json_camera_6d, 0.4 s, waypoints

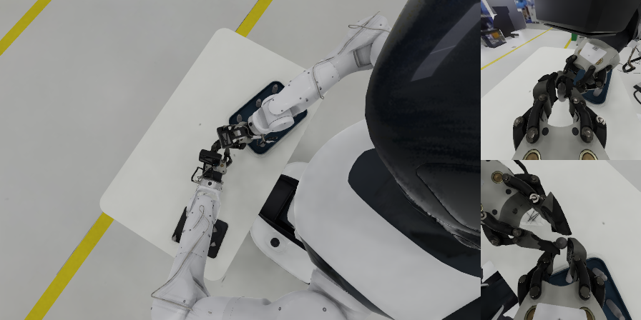R -51 -63 873, -69 35 64, -31 -93 17, 20. L -59 -62 835, 25 -93 26, 97 25 -4, 14. Camera 972, 0 -18 -98
{"right": {"position": [-0.051, -0.063, 0.873], "rotation": [-0.657, 0.083, -0.750, -0.314, -0.934, 0.172], "gripper": 0.020}, "left": {"position": [-0.059, -0.062, 0.835], "rotation": [0.027, -0.263, -0.964, 0.968, 0.249, -0.040], "gripper": 0.014}}

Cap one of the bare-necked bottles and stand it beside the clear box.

{"right": {"position": [-0.051, -0.063, 0.873], "rotation": [-0.656, 0.083, -0.750, -0.315, -0.933, 0.172], "gripper": 0.000}, "left": {"position": [-0.059, -0.061, 0.837], "rotation": [0.026, -0.261, -0.965, 0.967, 0.250, -0.042], "gripper": 0.029}}
